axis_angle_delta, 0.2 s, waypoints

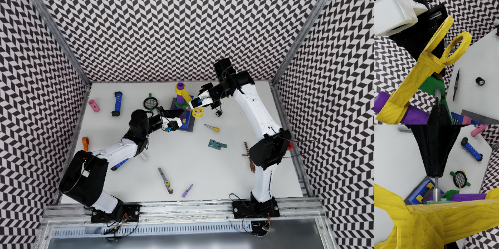R 405 -53 255, 13 65 -75, 76 42 50, 15. L 366 19 250, 48 -88 1, -53 -30 -79, 3. Camera -92 19 943, 49 -3 -87, -3 -100 2

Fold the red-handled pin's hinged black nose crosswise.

right position: 0.1 0.2 0.1; rotation: -0.83 -0.55 -0.12 0.6; gripper: 0.0
left position: 0.4 -0.1 -1.1; rotation: 0.34 0.94 -0.08 5.1; gripper: 0.0
